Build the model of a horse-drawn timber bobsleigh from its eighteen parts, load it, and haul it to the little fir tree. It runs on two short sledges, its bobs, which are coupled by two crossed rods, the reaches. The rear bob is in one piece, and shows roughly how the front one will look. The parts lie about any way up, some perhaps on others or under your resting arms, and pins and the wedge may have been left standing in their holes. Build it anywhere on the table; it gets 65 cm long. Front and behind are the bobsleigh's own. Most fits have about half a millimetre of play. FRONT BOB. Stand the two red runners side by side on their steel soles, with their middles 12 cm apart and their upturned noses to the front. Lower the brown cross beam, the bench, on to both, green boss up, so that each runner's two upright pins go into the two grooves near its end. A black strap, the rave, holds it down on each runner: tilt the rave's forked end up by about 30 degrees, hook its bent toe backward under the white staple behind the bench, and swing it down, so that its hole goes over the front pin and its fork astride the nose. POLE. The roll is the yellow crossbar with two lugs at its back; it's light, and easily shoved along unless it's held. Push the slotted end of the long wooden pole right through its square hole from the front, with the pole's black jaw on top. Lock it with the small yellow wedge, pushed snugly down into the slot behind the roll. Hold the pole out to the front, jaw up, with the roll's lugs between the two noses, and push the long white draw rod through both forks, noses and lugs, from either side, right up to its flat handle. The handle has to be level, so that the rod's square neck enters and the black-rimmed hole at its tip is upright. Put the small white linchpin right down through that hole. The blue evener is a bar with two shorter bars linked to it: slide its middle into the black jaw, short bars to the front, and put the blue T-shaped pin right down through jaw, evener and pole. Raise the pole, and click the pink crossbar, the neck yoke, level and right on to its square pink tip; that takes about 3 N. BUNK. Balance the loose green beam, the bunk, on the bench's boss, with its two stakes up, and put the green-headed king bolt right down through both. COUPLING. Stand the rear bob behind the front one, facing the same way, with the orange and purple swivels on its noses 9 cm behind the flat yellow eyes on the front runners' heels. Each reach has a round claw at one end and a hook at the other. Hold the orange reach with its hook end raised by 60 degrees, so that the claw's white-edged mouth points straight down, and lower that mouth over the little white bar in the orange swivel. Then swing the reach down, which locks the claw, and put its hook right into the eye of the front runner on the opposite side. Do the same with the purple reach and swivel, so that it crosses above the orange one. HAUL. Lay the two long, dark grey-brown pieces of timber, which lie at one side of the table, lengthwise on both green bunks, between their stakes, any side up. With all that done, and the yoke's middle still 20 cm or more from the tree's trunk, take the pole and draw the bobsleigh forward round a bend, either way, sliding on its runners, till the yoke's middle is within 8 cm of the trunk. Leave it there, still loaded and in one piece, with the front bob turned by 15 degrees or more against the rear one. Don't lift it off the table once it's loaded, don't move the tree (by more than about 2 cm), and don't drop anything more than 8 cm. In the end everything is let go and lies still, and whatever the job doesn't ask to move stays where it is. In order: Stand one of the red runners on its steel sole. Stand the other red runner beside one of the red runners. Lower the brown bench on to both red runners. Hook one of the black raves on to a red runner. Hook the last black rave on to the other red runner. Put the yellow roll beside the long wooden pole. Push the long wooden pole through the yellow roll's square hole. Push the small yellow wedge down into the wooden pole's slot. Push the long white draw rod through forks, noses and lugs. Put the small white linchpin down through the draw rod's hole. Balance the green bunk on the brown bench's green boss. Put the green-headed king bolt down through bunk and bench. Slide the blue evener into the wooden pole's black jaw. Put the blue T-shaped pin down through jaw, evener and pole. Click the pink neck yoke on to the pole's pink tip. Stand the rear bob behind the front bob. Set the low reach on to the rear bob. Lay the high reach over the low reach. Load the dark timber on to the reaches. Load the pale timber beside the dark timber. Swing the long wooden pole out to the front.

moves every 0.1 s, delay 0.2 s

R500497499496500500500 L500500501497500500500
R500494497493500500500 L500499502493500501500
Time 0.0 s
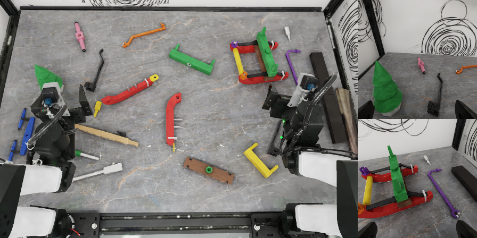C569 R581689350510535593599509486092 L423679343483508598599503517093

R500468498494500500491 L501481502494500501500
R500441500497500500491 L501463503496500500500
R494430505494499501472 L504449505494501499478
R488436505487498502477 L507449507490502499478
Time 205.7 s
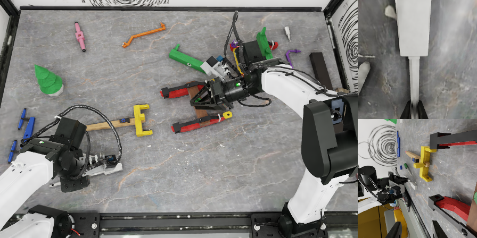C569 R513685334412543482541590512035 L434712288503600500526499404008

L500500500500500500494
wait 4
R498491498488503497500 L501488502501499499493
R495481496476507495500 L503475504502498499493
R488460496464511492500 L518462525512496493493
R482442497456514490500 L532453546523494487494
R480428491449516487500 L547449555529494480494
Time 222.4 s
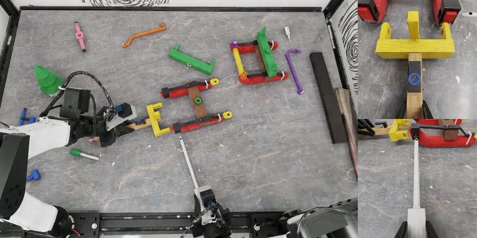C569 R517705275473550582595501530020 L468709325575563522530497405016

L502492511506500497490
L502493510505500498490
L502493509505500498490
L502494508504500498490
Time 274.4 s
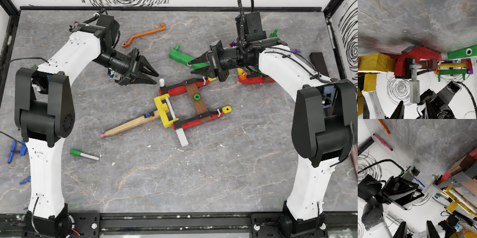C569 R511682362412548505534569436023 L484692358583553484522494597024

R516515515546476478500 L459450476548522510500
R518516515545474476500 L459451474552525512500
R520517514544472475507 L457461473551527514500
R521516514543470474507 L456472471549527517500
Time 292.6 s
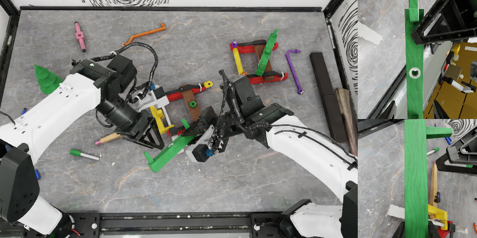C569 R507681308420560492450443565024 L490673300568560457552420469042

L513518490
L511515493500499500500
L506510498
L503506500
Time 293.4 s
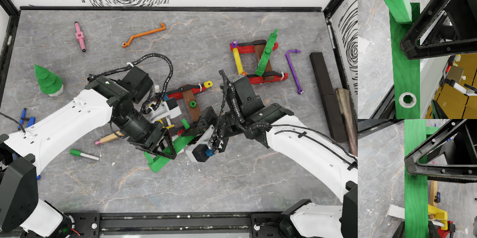C569 R507681308420560492450443565024 L497678296567561458552420469038

L498505498
L499503499
L499501500500500500495
L500500500500500500495
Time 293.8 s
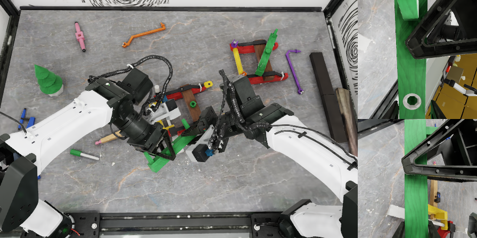C569 R507681308420560492450443565024 L497679295567561457552420470037

hold
hold
hold
hold
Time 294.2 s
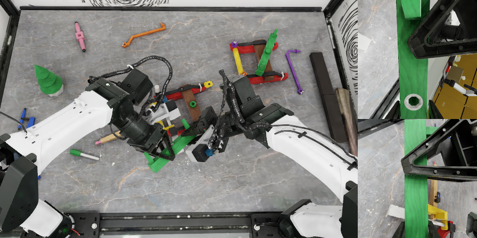C569 R507681308421560492450443565024 L497680295567561457552420470032

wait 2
L500500500500500500482
L500500500500500500482
L500500500500500500490
L500499500500500499492
L500499500500500499492
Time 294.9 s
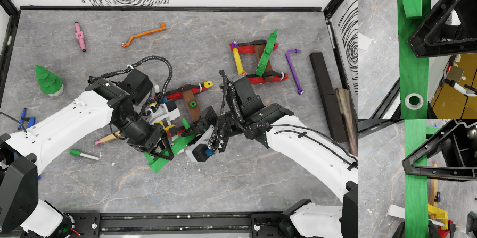C569 R507681308421560492450443565024 L497680295567561457553421470022

L500499500500500500492
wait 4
R500500501500500500514
R500500500500500500512
R500500500500500500509
hold
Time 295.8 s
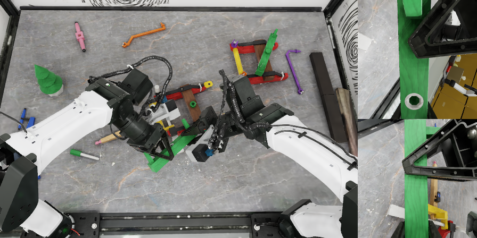C569 R507681308421560492450443565031 L497680295567561457553421470022

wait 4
R510495498499499500500
R520489495497498499500
R528480500495502500500
R530470505493505502500
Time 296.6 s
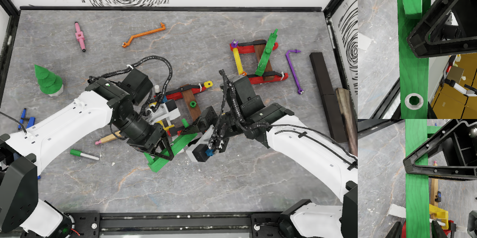C569 R508681308421561492450444566035 L497680295567561457553421470022

R525478508483512504500 L500504507499497509490
R518489508473517505500 L500509513498493519490
R514499508463521506500 L505511527499488531490
R513504511457525507500 L508518536499484540490
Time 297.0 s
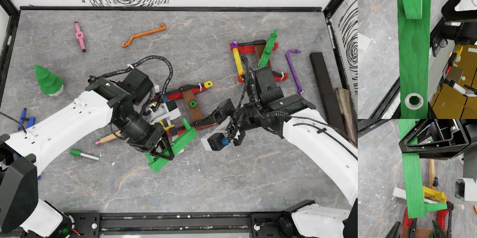C569 R518676312421561496457450575035 L497679296566562458554422470022

R513506514454527508500 L509522544502478545490
R513505515453529509500 L506524548505473547490
R514505514452529510500 L503525547509469546490
R515505514451529511500 L501527547512467544490
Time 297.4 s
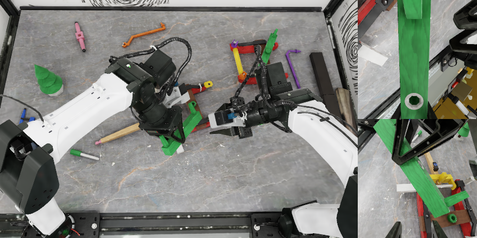C569 R523679317418557496483482597035 L504678307551580468578441477022

R516507513450528513500 L499530546515465541490
R516507512449528514500 L498532547518464538490
R517507512450527515500 L499532547522463534490
R518506512450527516500 L501531546525464530490
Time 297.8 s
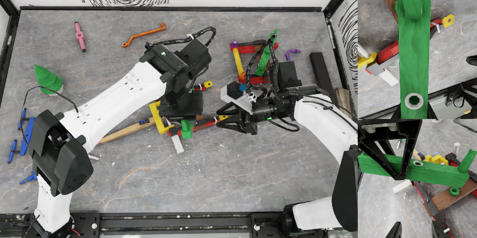C569 R530683323414550500515526595035 L510681321526596489596473496022

R519505511452526517500 L504529541525468523490
R519506510453524518500 L506527537524472518490
R517504508458521517500 L498529527518480514490
R515503507463518517500 L492531519512487512490
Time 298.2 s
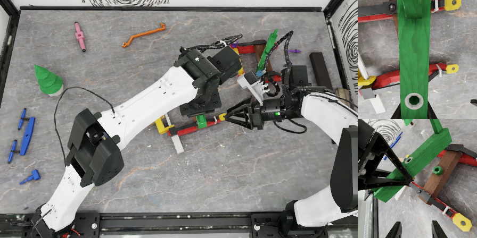C569 R537687327409542505535567565035 L517688331505599512597492522022

R511501504471514514500 L488525513508492510490
R508499503478510513500 L489521511506495508490
R504498501486506510500 L491516511506496507490
R501497500492503508500 L491515510505497507490
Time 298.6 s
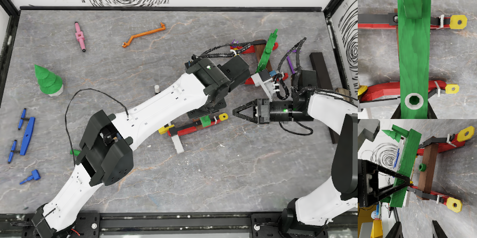C569 R542689330407535511537588531035 L517692334497598520595496532022

R499497499496501507500 L492513509505497507490
R499497499497500506500 L492513509505497507490
R499497498498500506500 L492513507504498507490
R499497499499500504500 L493511505502499505490
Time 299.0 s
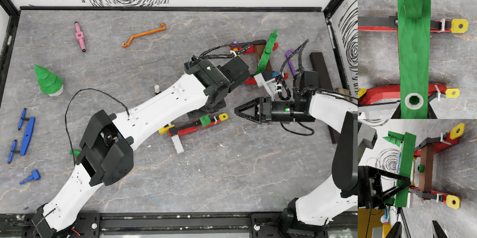C569 R543689331406533512535591522035 L517693335496597522594496534022

R500497500 L495507503501499504490
R500498500 L498501502
hold
L501497501
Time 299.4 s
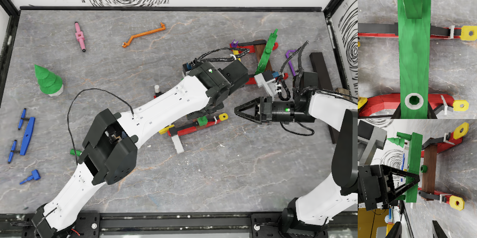C569 R543689331405529512531593521035 L515697336490597524594501535022

L502495501
L502496500
L501497499
hold
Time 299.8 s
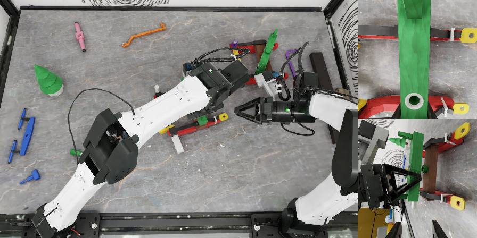C569 R543688331405529512531593521035 L515696336490596525594500535022

hold
L500501500500500500490
L501503501
L501504500501500499490
L501504500
L500505499
hold
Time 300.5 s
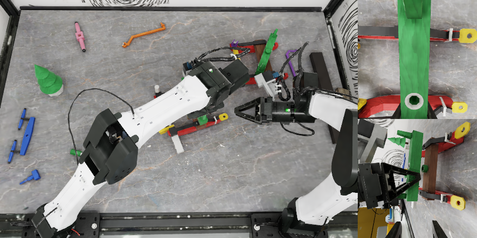C569 R543688330405529511531593521035 L515697336490596525594500535022

L501501500
hold
L499501499
hold
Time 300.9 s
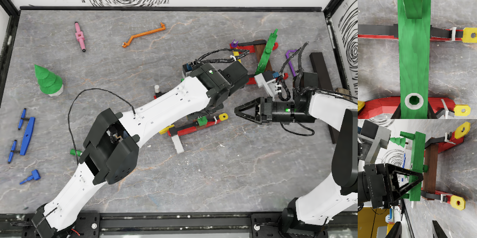C569 R543688330405529511531593521035 L515698336490596525593501536022

hold
L500497499
L500497500
L500497500
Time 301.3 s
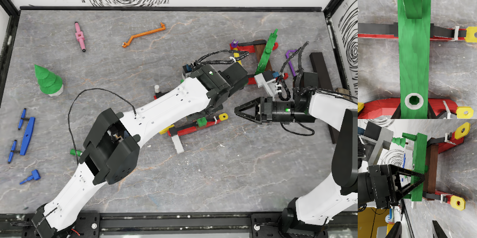C569 R543688331405529512531593521035 L515699336489596525593501536022

L500497500
L500497499
L500497499
L500497499
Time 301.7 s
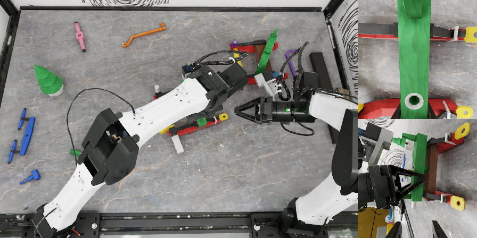C569 R543688331405529512531593521035 L515699336490596526593500536022

L500497500
L500497500
L500497500
L501497500
L501497500
L501497500
L501497500
L501497500
L501497500
L501498500
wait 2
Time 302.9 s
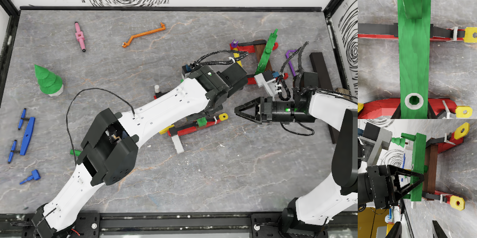C569 R543688331405529512531593521035 L515699336491596526593500536022

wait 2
L501500501
L501501501
L501502500
L500503500
L500503500
L500503500
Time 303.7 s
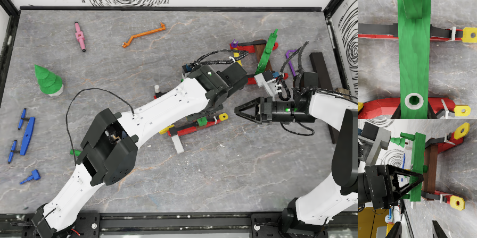C569 R543688331405529512531593521035 L515698336491596526593499536022

L500503499
L500503499
L499503499
L499503499
L499503499
L500502500
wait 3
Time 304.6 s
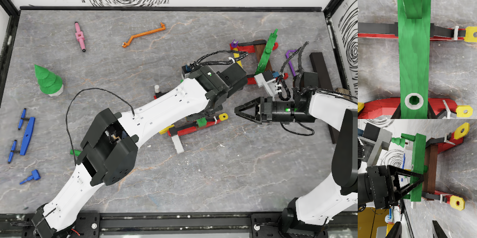C569 R543688331405529512531593521035 L515699336491596526593500536022

L500501500501500500522
L500501500501500500522
L500500500500500500515
hold
hold
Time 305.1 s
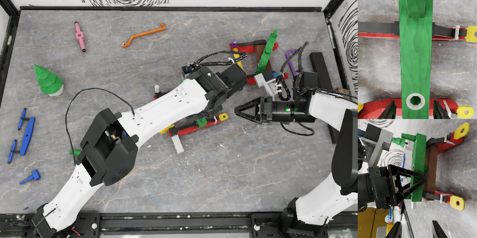C569 R543688331405529512531593521035 L515699336491596526593499536043

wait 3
L499489496499500502500
L497480491498500503500
L500469489499499502500
L501466488499498501500
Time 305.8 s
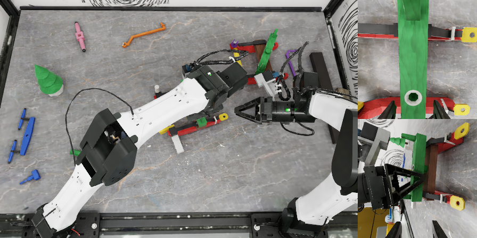C569 R543688331405529512531593521035 L516696336492596527593498536043

L478471493499490501500
L454480498498482502500
L426493495496474505492
L413494497498469504492
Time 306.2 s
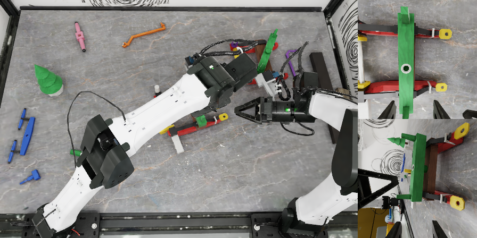C569 R543688331405529512531593521035 L517684334495596529592493538043

L411499492500468503491
L416504487502469502495
L421512480502470501500
L424517476502471501500
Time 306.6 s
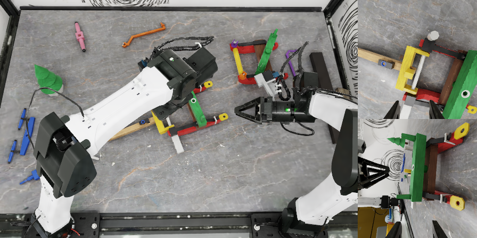C569 R543688331405529512531593521035 L489681330483596521577500564032

L427522471502471502500
L429525467502472502500
L434530463502474503500
L436532460502475503500
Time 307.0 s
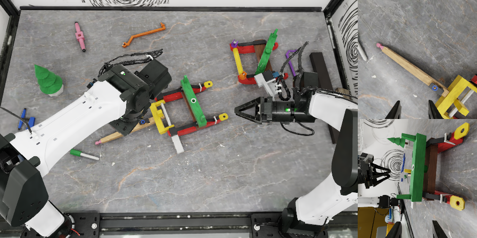C569 R543688331405529512531593521035 L464685320476596515555500584031

L448533465502480503500
L456533470501483503500
L470532483500489503500
L479532491498494503500
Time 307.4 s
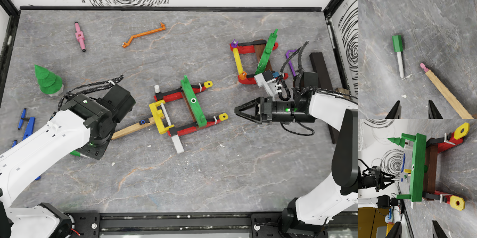C569 R543688331405529512531593521035 L444693307472595511533499594031

L488523497498497503500
L492516498498499503500
L493511497497500503500
L492511495496500504500
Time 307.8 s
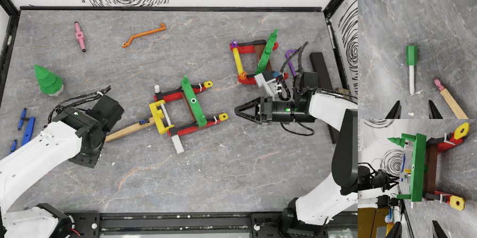C569 R543688331405529512531593521035 L439699304471595510526498596031

L492511493495500504500
L491511492495500505500
L492509493495500504500
L495505496497500503500
